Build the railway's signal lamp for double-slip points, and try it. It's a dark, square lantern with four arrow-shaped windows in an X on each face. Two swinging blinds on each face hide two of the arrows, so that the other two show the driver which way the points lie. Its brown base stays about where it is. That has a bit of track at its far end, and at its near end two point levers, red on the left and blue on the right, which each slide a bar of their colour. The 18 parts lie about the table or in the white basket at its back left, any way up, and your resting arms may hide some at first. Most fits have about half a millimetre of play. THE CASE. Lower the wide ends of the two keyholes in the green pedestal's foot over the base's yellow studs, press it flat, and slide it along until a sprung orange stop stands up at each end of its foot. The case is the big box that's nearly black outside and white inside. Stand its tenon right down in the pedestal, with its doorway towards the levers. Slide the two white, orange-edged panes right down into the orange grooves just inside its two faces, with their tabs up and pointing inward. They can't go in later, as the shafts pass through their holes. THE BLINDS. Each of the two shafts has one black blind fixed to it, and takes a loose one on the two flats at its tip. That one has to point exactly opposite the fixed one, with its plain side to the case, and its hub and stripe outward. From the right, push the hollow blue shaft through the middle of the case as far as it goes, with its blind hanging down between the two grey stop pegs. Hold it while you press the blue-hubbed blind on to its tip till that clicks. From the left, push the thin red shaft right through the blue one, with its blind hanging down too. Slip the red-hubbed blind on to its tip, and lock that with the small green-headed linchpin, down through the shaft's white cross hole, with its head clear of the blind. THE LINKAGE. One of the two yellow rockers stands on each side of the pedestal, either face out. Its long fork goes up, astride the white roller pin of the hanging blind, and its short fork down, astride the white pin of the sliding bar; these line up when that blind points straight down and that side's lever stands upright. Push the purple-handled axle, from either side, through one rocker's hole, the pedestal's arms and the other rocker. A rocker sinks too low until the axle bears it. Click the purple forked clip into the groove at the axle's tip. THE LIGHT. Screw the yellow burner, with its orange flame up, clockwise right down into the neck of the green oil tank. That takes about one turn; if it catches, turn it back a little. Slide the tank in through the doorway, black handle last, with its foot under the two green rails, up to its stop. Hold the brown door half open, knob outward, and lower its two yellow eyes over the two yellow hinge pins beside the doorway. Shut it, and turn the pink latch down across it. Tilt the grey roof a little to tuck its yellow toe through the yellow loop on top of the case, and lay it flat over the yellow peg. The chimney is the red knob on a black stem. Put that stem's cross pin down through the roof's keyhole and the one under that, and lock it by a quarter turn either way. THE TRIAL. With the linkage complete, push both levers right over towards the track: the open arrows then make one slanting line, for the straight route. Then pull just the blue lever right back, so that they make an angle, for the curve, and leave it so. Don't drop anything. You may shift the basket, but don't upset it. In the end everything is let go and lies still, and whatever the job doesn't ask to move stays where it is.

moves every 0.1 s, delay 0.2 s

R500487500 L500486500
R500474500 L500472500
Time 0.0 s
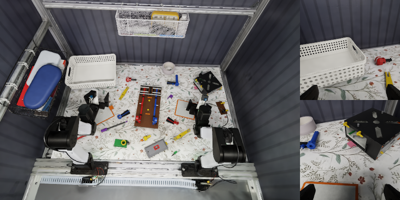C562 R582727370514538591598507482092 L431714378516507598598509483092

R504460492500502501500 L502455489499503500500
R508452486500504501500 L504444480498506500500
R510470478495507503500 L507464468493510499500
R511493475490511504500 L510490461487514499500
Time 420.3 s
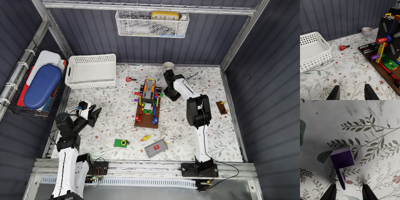C562 R544742387507599514573505432036 L438697344550524583586500448034

R500476495491491499500
R501487492491493499500
R501495490492495499500
R502500490494497500500
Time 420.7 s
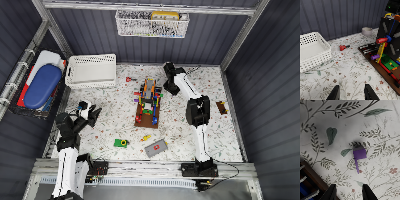C562 R543732390507599515577504437036 L438697344550524583586500448034

R500501494496498501500
R499500497498498502500
R499500498498498502500
hold
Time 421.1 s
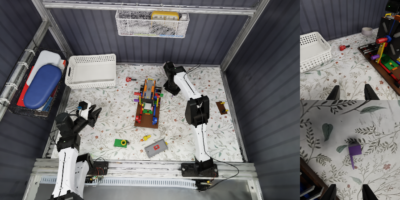C562 R543733388508599511578500438036 L438697344550524583586500448034

hold
hold
R499499501
R499499502
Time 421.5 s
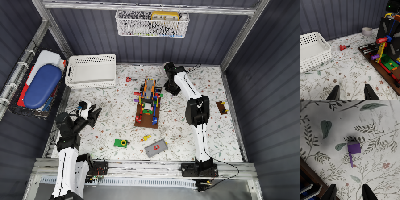C562 R543733387507599509579500439036 L438697344550524583586500448034

hold
hold
hold
hold
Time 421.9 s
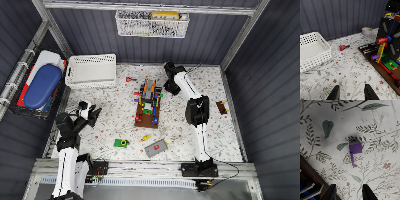C562 R543732388506599510579501439036 L438697344550524583586500448034

R499499497502503500500
R498499494504506500500
R498498493505507500500
R499490495508509501500
R498479500513510502500
R497476503513508502500
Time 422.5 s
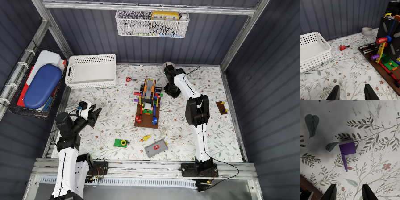C562 R544738384507600506575498434036 L438697344550524583586500448034

R496478505511505501500
R497482507509503500500
R498486503507502499500
R499486502506502499500
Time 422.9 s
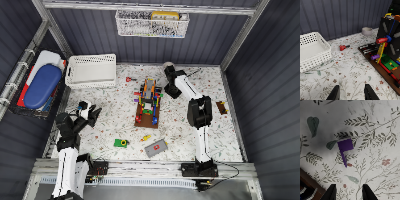C562 R543736385506599511573504431036 L438697344550524583586500448034

R499486501505501499500
R499485502505501500500
R500488502504501500500
R501494501
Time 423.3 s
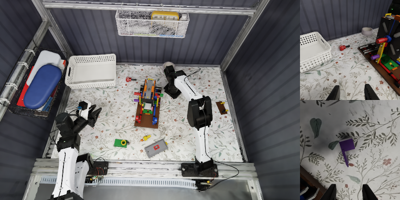C562 R543733385507599515572506431036 L438697344550524583586500448034

hold
R500504498
R500504498
R500503499
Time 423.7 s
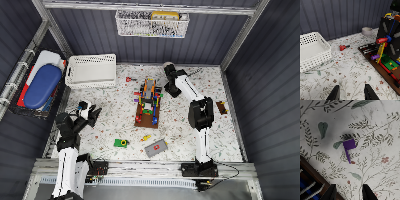C562 R543731385507598517571507430036 L438697344550524583586500448034

R500503499
R500503499
R499503500
R499503500
R500503500
R500503500
R500503500
R500503500
R500503500
R500502499
R500502500
R500502500
R506501505499494500500
R511499510499490500500
R511499511500489500500
R512497513500488501500
R511495513500488501500
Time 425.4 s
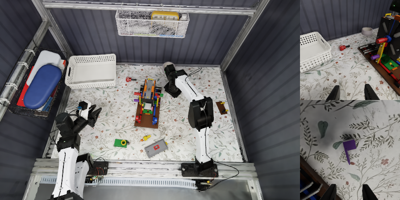C562 R545732386507598516576505435036 L438697344550524583586500448034

R508494514500487502500
R506495511500489502500
R505499507499491501500
R504501506499492501500
